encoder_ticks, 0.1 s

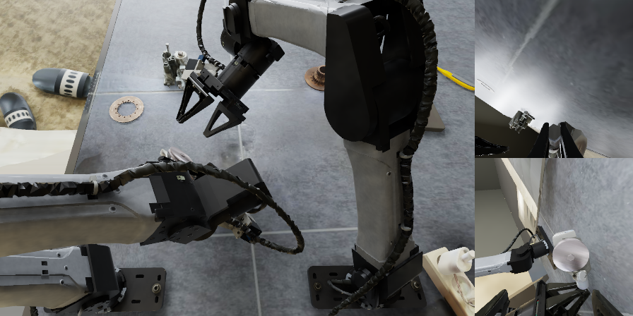R joints 28 127 104 -84 -58 -13, 269 75 138, -53 68 -51, 23 -47 -85, 82. L joints -66 73 33 -33 -33 69, 179 54 59, 60 0 -80, -61 64 -46, 13. Camera -43 9 554, 50 -2 -87, -1 -100 1
2368,3488,3230,1096,1391,1904,82,1294,2881,2426,1673,1670,2835,13

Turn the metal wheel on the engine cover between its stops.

2362,3494,3246,1058,1416,1884,82,1358,2874,2425,1681,1772,2845,0
